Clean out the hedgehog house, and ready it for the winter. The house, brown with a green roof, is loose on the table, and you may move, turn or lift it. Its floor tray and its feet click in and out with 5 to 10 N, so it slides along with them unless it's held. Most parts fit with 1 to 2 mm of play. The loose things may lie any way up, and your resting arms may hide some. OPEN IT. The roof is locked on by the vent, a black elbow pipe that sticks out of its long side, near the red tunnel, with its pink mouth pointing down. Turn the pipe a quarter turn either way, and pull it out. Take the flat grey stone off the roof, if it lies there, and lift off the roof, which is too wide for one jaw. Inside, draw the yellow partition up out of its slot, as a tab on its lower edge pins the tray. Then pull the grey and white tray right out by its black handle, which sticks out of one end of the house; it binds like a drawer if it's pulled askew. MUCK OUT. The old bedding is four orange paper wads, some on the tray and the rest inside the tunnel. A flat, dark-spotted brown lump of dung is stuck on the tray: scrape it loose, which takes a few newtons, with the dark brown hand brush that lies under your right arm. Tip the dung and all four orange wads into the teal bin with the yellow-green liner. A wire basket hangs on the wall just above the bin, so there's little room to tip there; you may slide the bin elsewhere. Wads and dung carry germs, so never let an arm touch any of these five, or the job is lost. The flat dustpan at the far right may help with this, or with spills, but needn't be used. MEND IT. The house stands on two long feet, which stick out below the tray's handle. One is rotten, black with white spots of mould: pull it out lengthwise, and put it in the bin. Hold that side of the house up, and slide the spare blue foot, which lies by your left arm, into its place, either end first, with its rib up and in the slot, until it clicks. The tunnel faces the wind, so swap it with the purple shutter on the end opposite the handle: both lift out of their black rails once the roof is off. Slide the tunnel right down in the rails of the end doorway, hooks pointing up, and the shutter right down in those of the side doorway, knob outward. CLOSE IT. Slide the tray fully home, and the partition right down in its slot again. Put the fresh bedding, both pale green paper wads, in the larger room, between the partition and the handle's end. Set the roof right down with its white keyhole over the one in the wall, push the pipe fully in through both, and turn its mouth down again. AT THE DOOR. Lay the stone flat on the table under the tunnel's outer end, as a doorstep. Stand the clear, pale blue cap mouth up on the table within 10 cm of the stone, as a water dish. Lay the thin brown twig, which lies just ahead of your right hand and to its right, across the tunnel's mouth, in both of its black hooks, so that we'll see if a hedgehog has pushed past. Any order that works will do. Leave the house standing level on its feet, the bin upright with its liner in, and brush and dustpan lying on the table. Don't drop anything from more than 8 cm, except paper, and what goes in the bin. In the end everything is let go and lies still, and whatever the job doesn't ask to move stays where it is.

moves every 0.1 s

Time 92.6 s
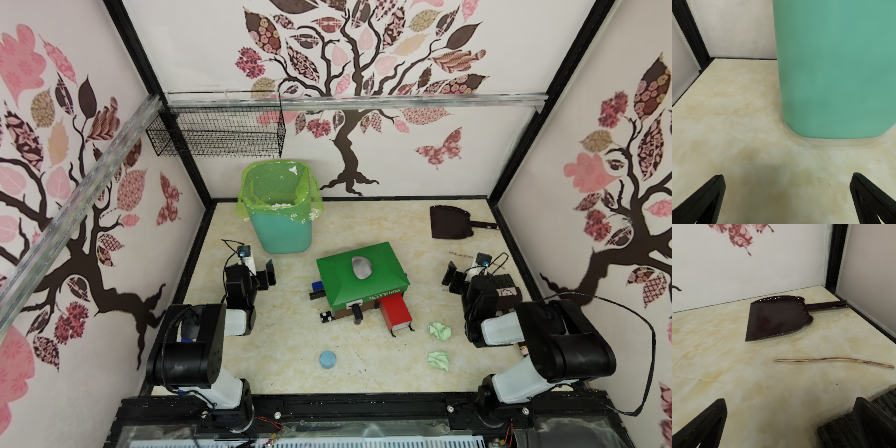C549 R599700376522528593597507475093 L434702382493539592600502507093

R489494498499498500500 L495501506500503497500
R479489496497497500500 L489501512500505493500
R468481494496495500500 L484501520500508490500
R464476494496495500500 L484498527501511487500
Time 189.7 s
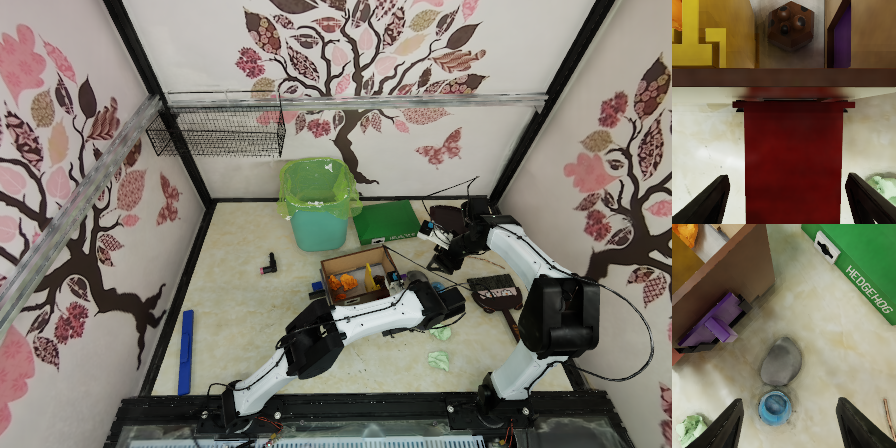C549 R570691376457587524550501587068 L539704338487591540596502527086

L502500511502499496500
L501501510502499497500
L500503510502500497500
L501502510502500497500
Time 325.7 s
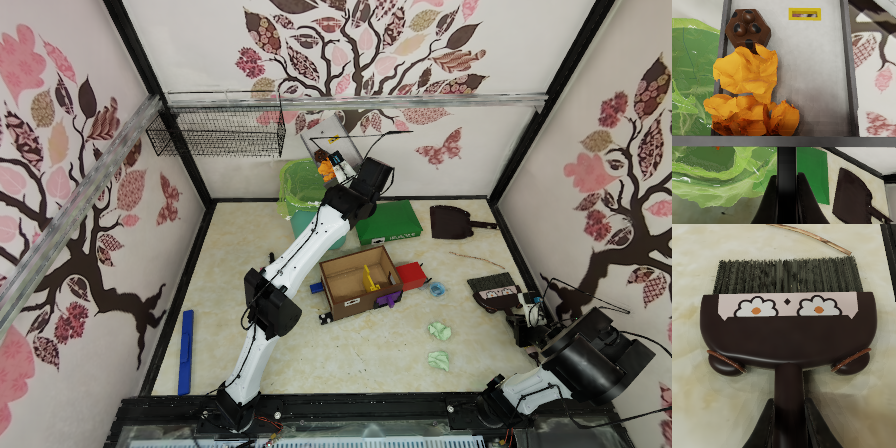C549 R629720343486565575599501517022 L510644408492549587587461530012

hold
hold
hold
R500500500500500500530 L499498499502502496490
R500500500500500500530 L498497497504503493490
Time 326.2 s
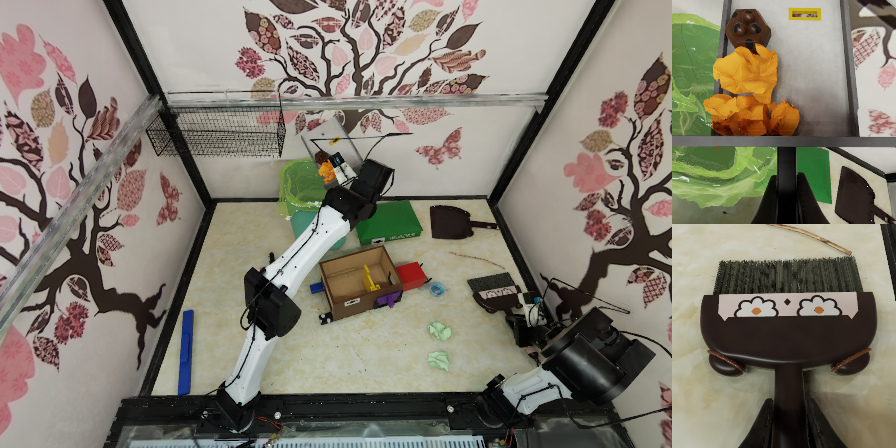C549 R629720343486565575599501517037 L510648407492551586587462530012

R500500500500500500525 L496491495507506487490
L495471496513507480490
L495456497518508475490
L498450499521508472490
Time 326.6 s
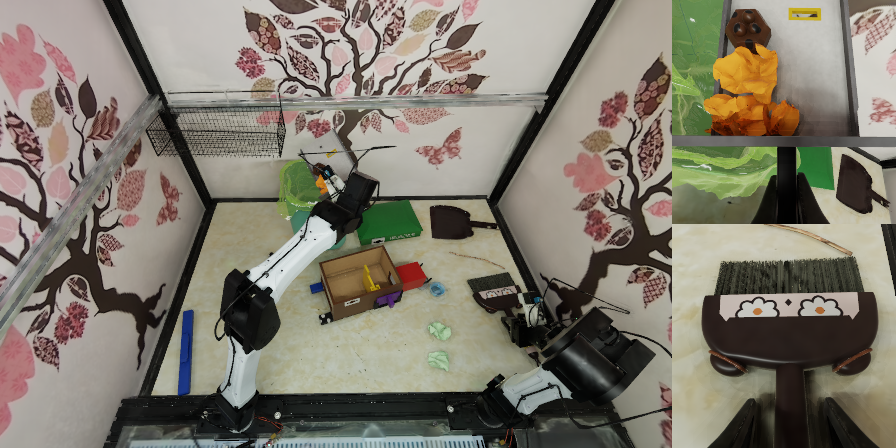C549 R629720343486565575599501517050 L507654405500552585586456527012

R501488497 L501453499521509471490
R502475494 L503458499520509471490
R494463495500496500500 L504461500519509472490
R490453500502491499500 L504460499519508473490
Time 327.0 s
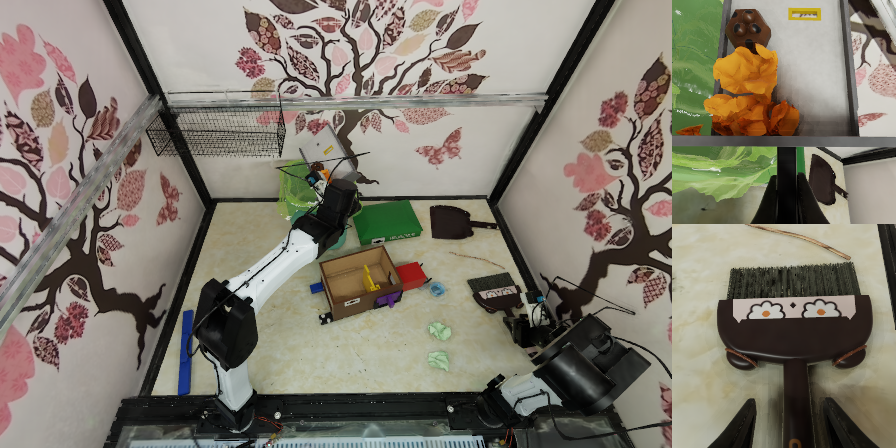C549 R628715341485566574598502517050 L504651403516540590575436515012

R487458502502490500500 L505457499518507476490
R473468504502485502508 L504455498518507476490
R461476508501480504508 L502454497518507475490
R464480509502481503505 L501457496517506478490
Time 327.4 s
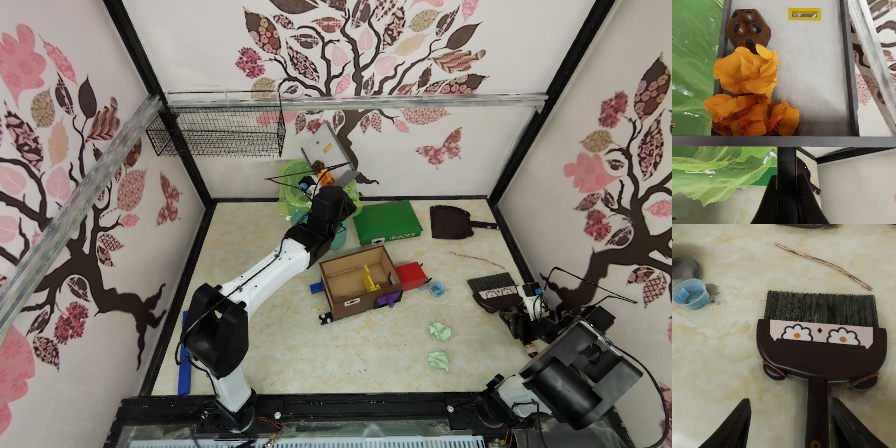C549 R621707342474566571595505531058 L504650403526530592565424506012

R465478511504481502500 L500457495517506477490
R464478512505480502500 L501456495518507476490
R469479511505482501500 L501457494517506478490
R468477513505482501500 L500456494518506478490
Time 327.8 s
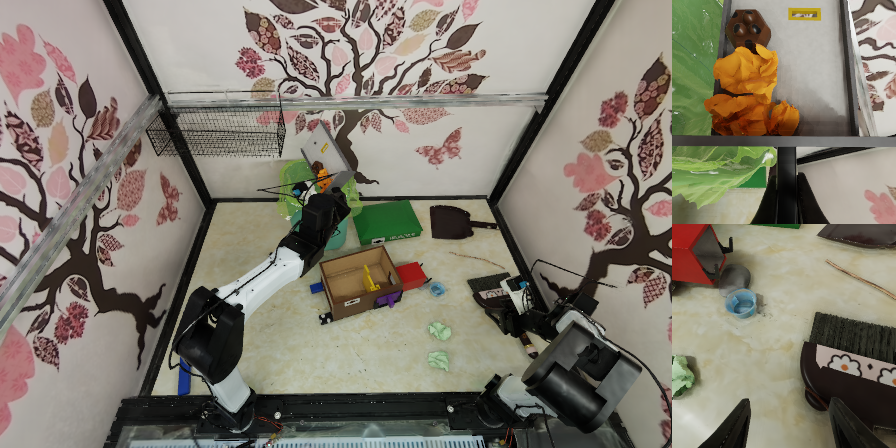C549 R610704344459564565587507549058 L503649402532520593554416500012

R466477514505482501500 L500455493519506477490
R467478514505483501500 L500455493518506479490
R466477514505483502500 L499455492518506478490
R465476515505483502500 L499453491519506478490
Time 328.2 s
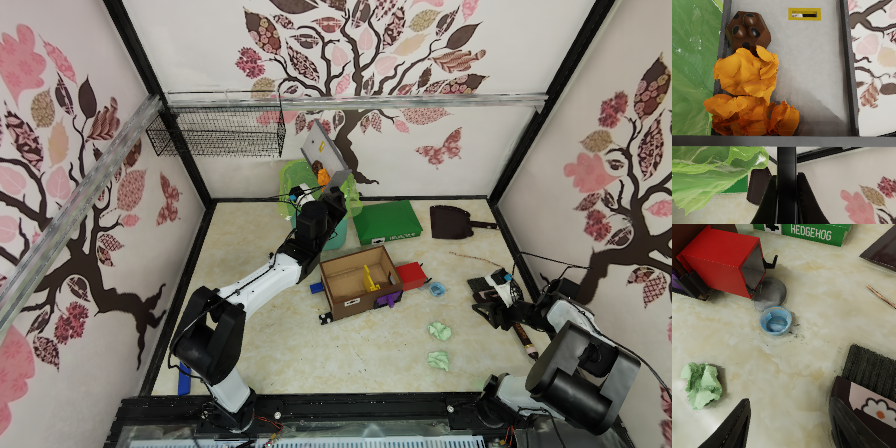C549 R599701348446563556576508564058 L502648402536509593542410492012

R463476516505483502500 L499455490519506478490
R461476516505483502500 L499456490519506479490
R461478516503484503500 L499456490520506479490
R460477517503484503500 L499458490520506479490
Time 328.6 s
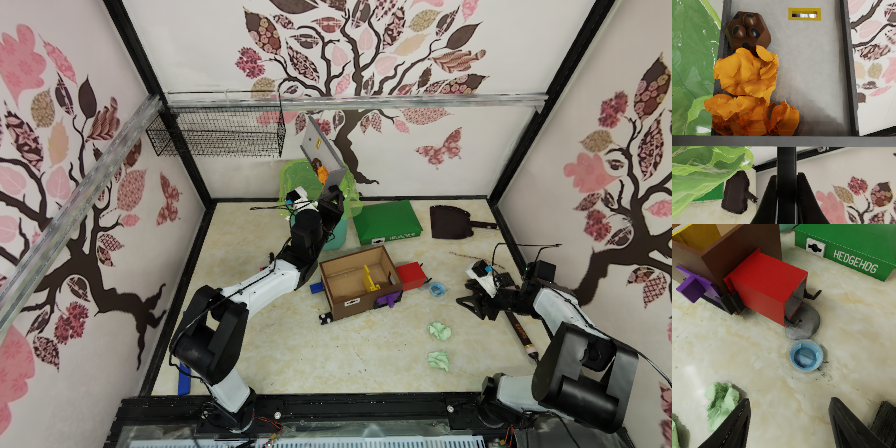C549 R586697351436561546562506578058 L501645400538495592529406483012

R459477517503484504500 L499463490519506479490
R458477516503485504500 L500468491519506480490
R458477516502485504500 L501474492518505481490
R458477517503484504500 L501478492517505482490
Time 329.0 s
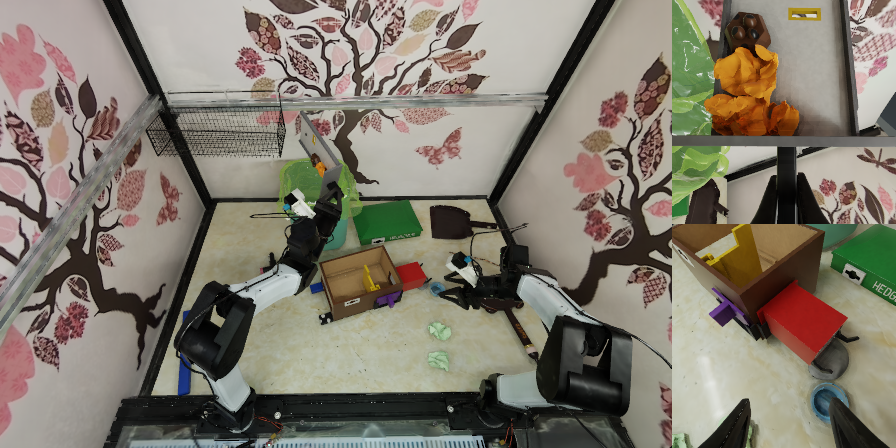C549 R572693355427560533546507589058 L501642400538479590514405472012

R458477517503484504500 L500477490517506482490
R459479515503485505500 L500475489517505482490
R458479513502484505500 L499475489516505484490
R458478513502483505500 L500477489514504486490
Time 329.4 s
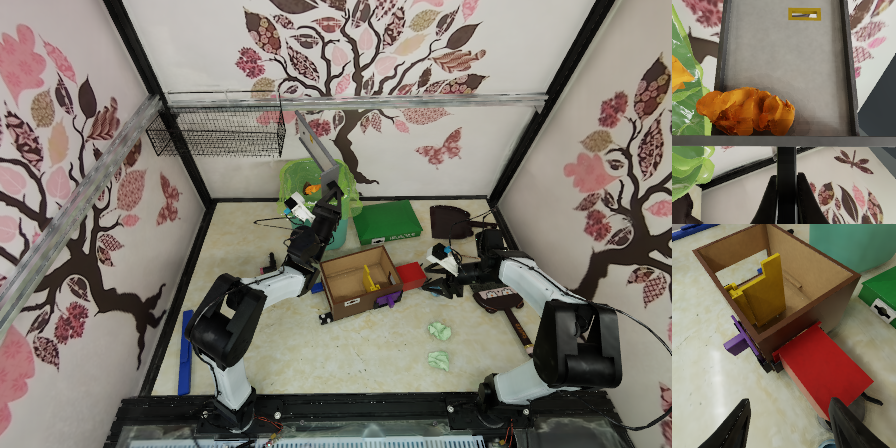C549 R560690359421558520529507595058 L500640399536466587502407463012

R461478513502484505500 L500481490511504489490
R460478512503483504500 L500484491509504491490
R459478510503481504500 L501488493507503494490
R462479509503482504500 L502491494505503495490
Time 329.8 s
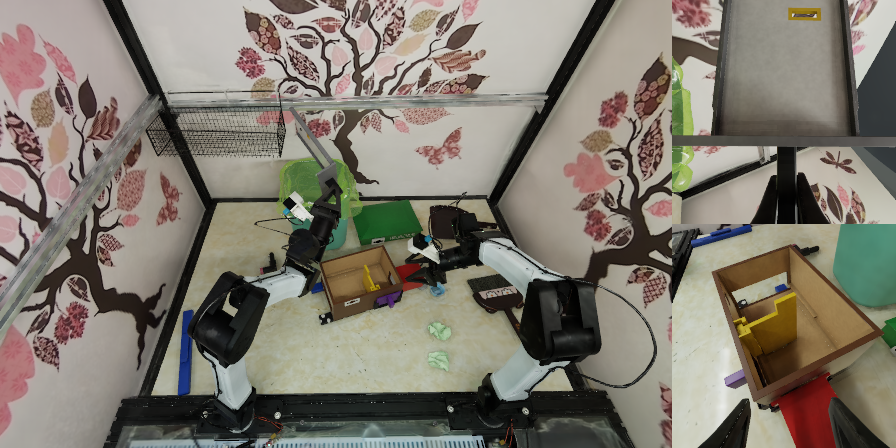C549 R547686364417556506512507599058 L500637398534460585497409458012

R461479508503481504500 L503494495504503496490
R461480505503481504500 L503495496504503497490
R463481504503482504500 L502496496503503497490
R465484500502483505500 L502497497502502498490
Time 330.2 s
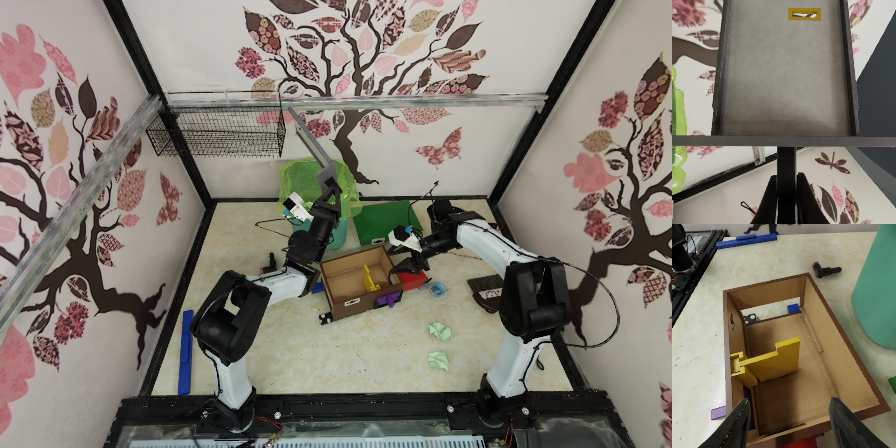C549 R535682368417555492493504600058 L499636398534457584494410456012

R471487498501486504500 L502497497
R475489498501488504500 L502499498
R478490497501489504500 L502500499
R481489497501491504500 L502501500
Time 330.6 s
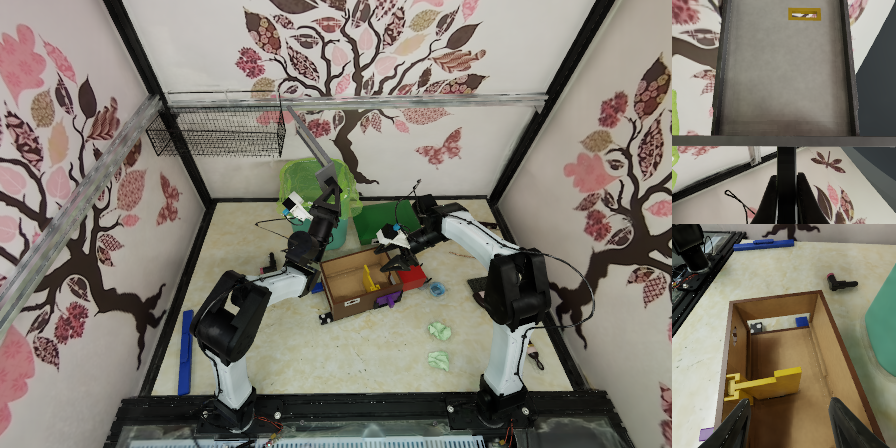C549 R528682368417554483481503598058 L499635397534455583492411455012

R484492497501493504500 L502502500
R487494497501494503500 L502502500
R488496497501495503500 L501502501
R488496499501495503500 L501502501
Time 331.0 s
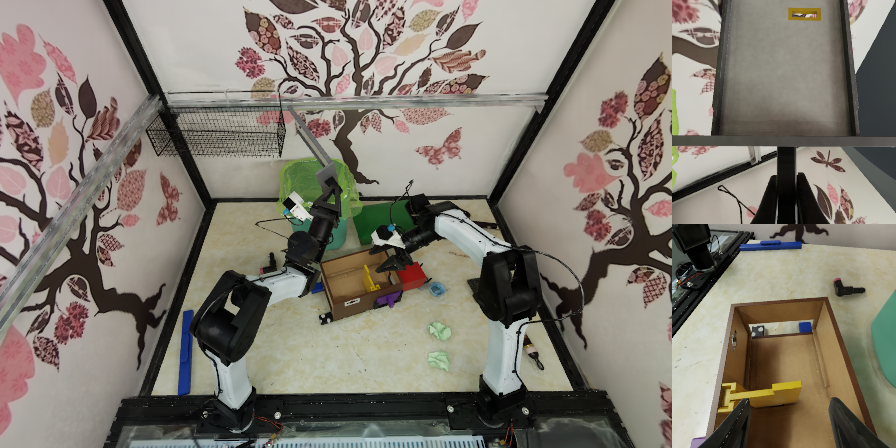C549 R525683368418553479476502597058 L500635397534455583492411455012

R488496499501496503500
R490495500501496504500 L501502501
R492493499501497504500
R494491500501498503500
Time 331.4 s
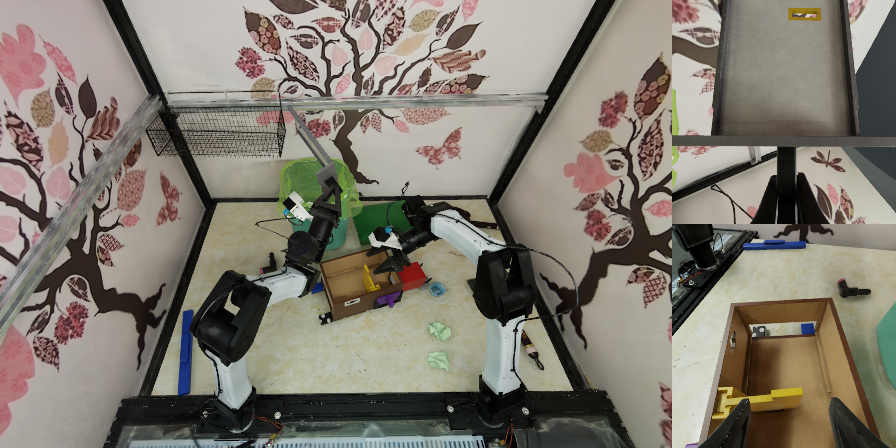C549 R524684368418553477474502597058 L500635397534455583492411455012

R494490500501498503500
R494490500501499503500
R494491500501499503500
R495493499
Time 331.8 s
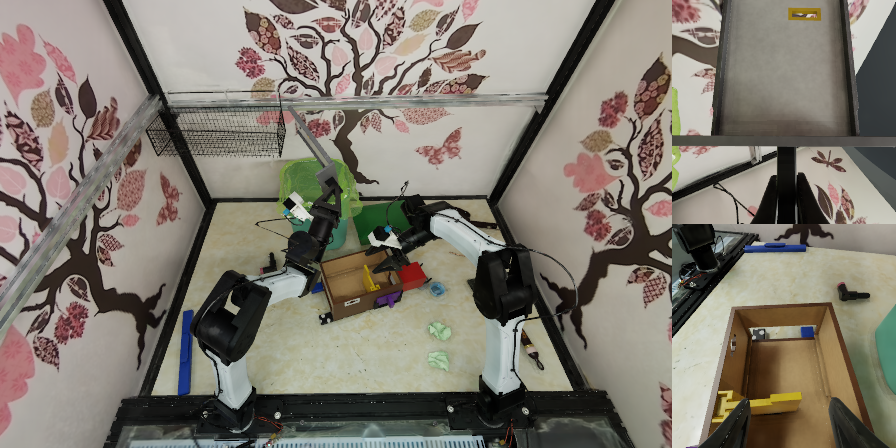C549 R523683368418552477474501596058 L500635397534455583493411455012

R497494500
R499496500
hold
hold
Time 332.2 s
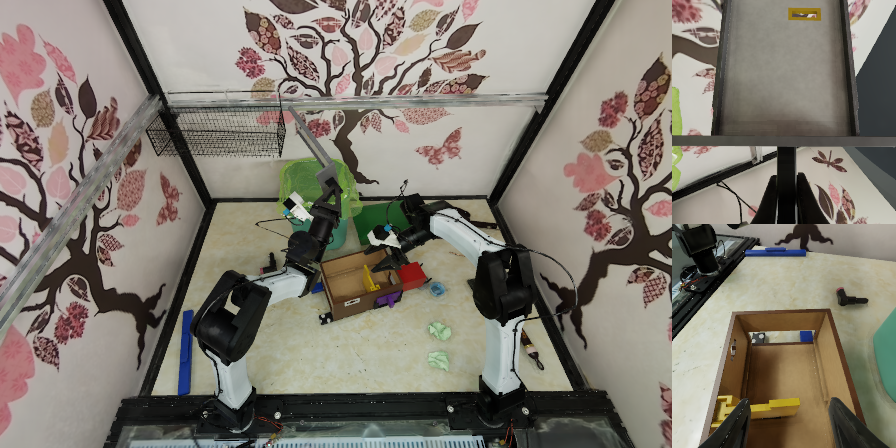C549 R522682368417551477473500596058 L500636397534456583493411455012

hold
R498510498500499500500 L500498501498500504490
R496519496500497500500 L501498502495499507490
R494526495500497500500 L501496503491498513490
R494531495 L499488503490497517490
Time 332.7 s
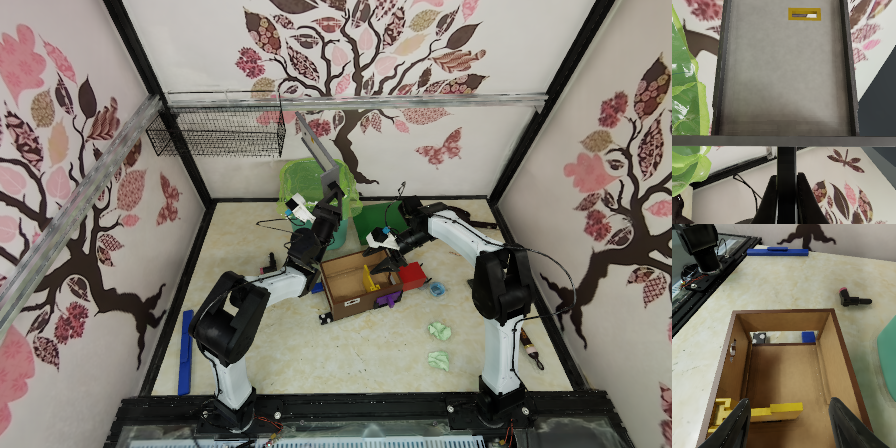C549 R521684367417550475471500596058 L501641399538468587501406465012

R496526497 L498478501490496520490
R498517499 L498474502490496521490
R499510500 L499481504489495523490
R500509499 L500491505487494525490
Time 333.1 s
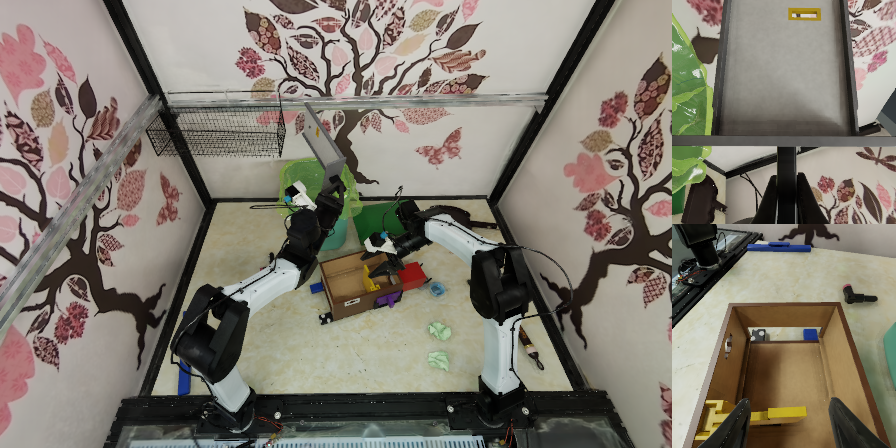C549 R520688367417550475470499596058 L502636400540485590520405475012

R500509498 L500499506486493526490
R501509498 L500501505486492526490
R501508498 L496493487488495524490
R500505499 L492486471489498522490
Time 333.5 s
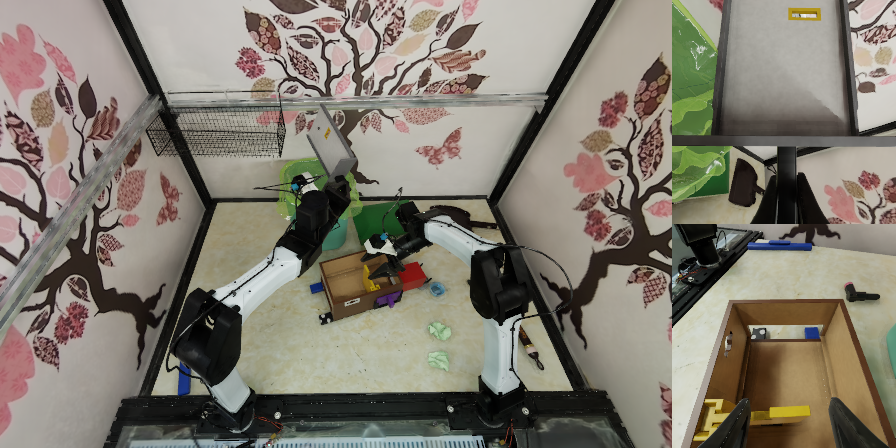C549 R520689366417550475470499596058 L506639401540509591543410490012

R500504500 L484486457490502519490
R500503500 L478481451493504516490
L475479451495506513490
L480485463497505510490
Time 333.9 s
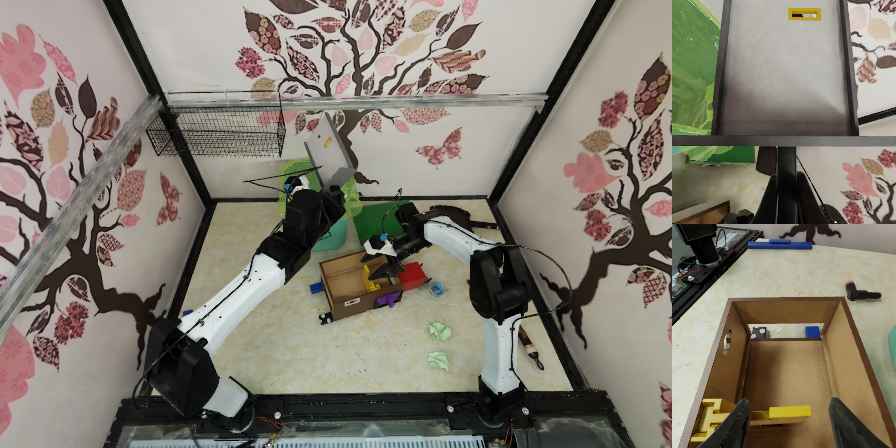C549 R520690366418550475470500596058 L501635387542523588555417495012

L479497466496505511490
L475507466494505513490
L470510461493506514490
L473503469496504511490
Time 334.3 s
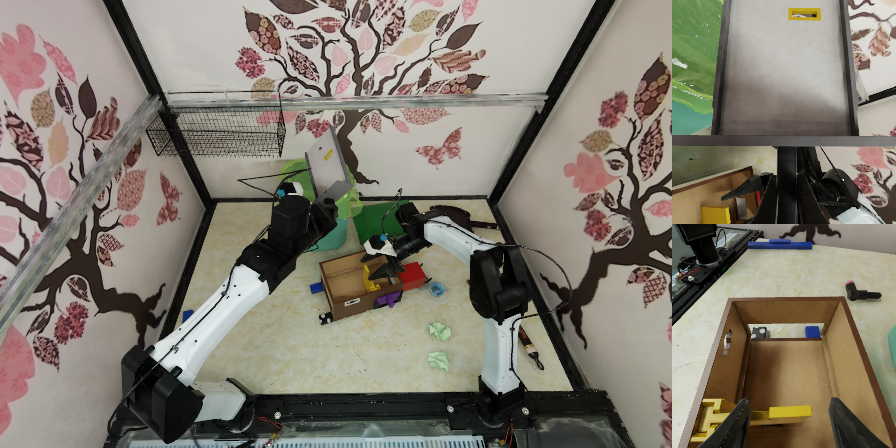C549 R520690366418550475470500596058 L496637377546534582564423496012

L470501470497503510490
L468505471497503511490
L462511468496503513490
L468507474497502510490
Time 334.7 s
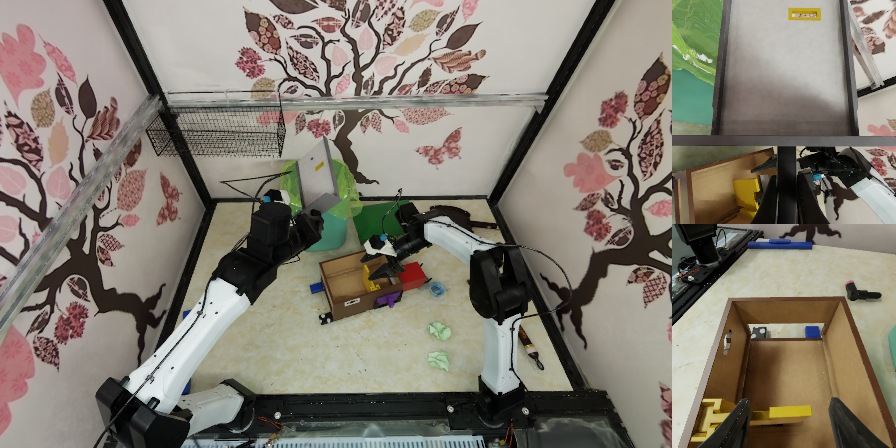C549 R520690366418550475470500596058 L488639368546541579570429496012

L468507474498502511490
L466509475498502512490
L460513472497502513490
L467509477498501511490
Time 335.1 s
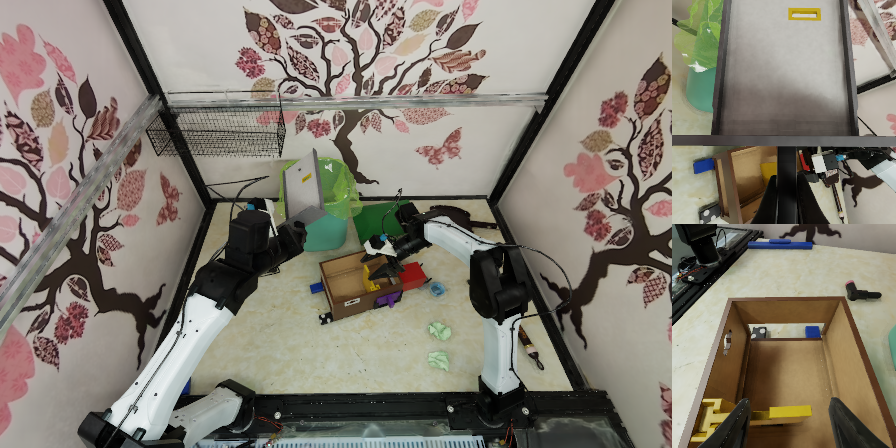C549 R520690366418550475470500596058 L478641361543548577577436498012

L468509477499502511490
L467511477498502512490
L459515476498501514490
L468511479499501511490
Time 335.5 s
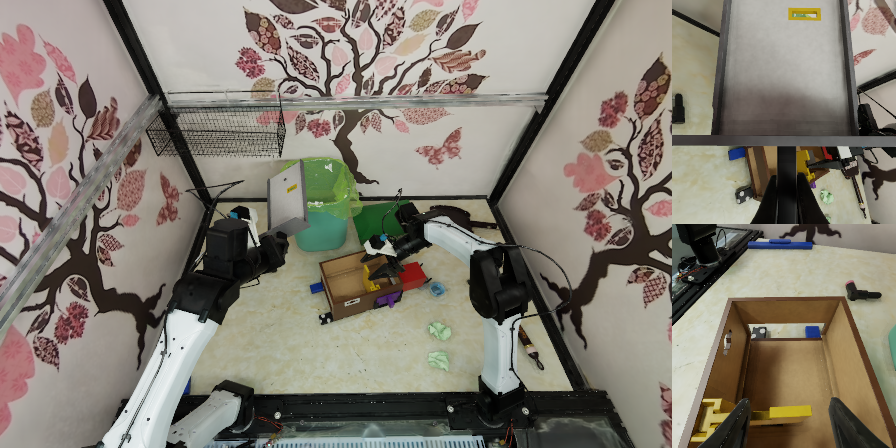C549 R520690366418550475470500596058 L467644356538554575583444499012

L470512478499502512490
L469514478498503513490
L462516476498502515490
L470513480498502512490
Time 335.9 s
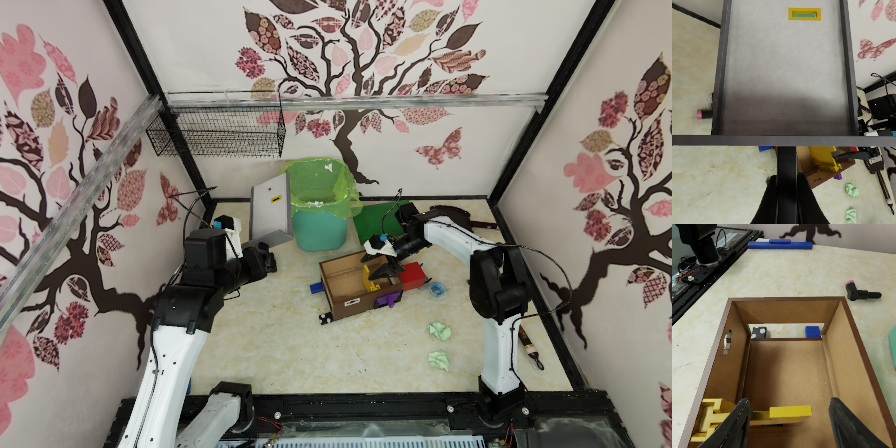C549 R520690366418550475470500596058 L456647350531559574589454500012

L473515478498504513490
L472518478497506514490
L465521476497505516490
L475517479497505513490
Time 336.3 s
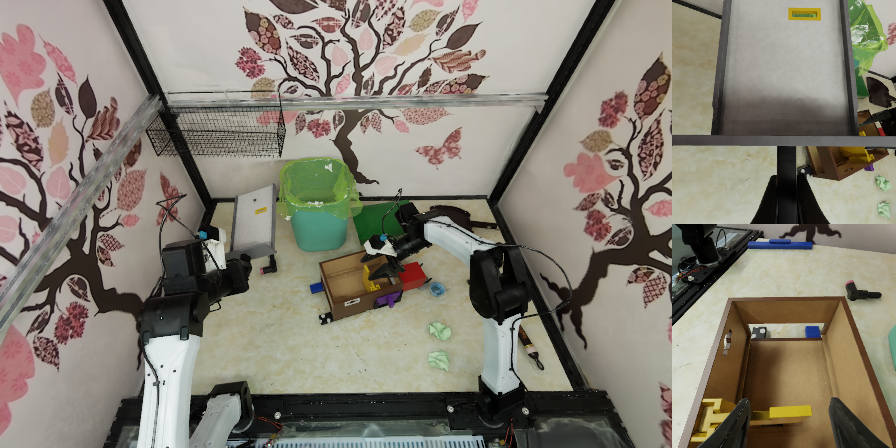C549 R520690366418550475470500596058 L446651346524564573593463501012

L479519480497510514490
L478522480496513515490
L475524481496513514490
L477529483494518514490
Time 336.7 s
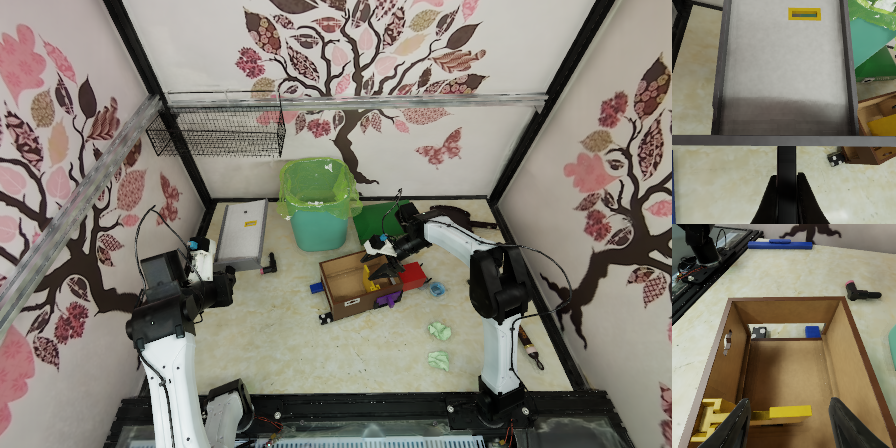C549 R520690366418550475470500596058 L435657341517570570598479497012

L482532486494524514490
L485535490494529512490
L489536492495531510490
L494533494498533507490
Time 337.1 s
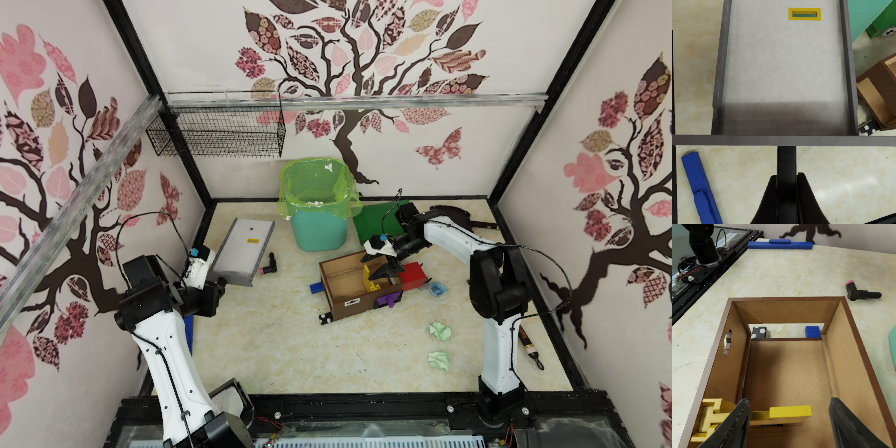C549 R520690366418550475470500596058 L427669340522578559597490476012

L497531495500533505490
L501528496502533503490
L503528496502533502490
L507528496502532500490
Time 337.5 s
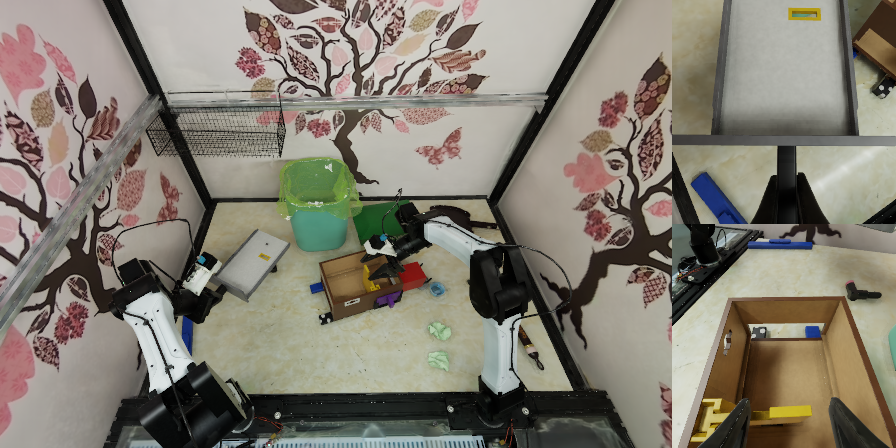C549 R520690366418550475470500596058 L422679341533581549585497448012

L509528496502532499490
L511528495502531497490
L512527495502530497490
L515527495501529497490
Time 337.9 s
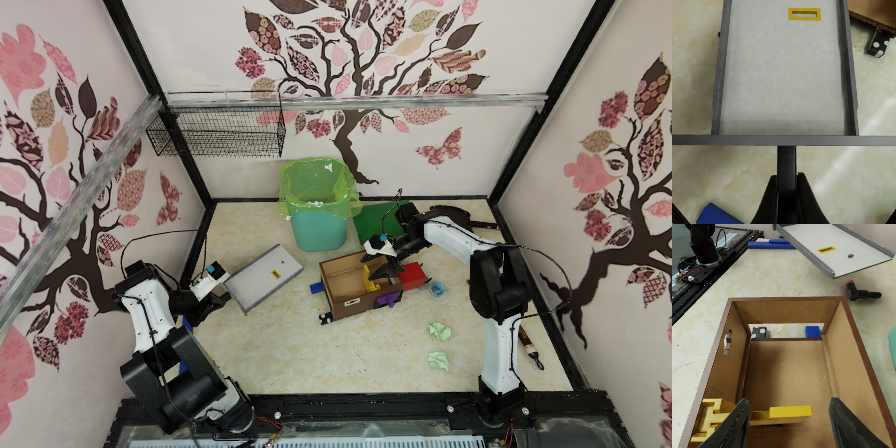C549 R520690366418550475470500596058 L421689342543582539566501425012

L518527495501529496490
L521529494500528497490
L522529491498526496490
L520522489497520496490
